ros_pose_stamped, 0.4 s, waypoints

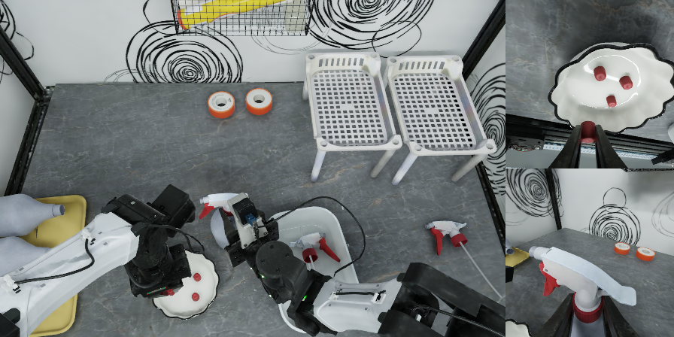R 315 34 150, 84 52 -16, 53 -85 1, 31. L 186 153 76, -18 -7 -98, 34 -94 0, 16. Camera 6 1 845, 50 -1 -87, -2 -100 0
right_pose: {position: {x: 0.3145, y: 0.0341, z: 0.1498}, orientation: {x: -0.733, y: -0.212, z: -0.622, w: 0.176}}
right_gripper: {position: 0.0314}
left_pose: {position: {x: 0.1860, y: 0.1530, z: 0.0755}, orientation: {x: 0.981, y: 0.170, z: -0.095, w: 0.017}}
left_gripper: {position: 0.0160}

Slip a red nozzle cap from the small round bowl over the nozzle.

right_pose: {position: {x: 0.3101, y: 0.0395, z: 0.1513}, orientation: {x: -0.720, y: -0.254, z: -0.610, w: 0.212}}
right_gripper: {position: 0.0252}
left_pose: {position: {x: 0.1983, y: 0.1473, z: 0.0918}, orientation: {x: 0.994, y: 0.100, z: -0.022, w: 0.037}}
left_gripper: {position: 0.0091}
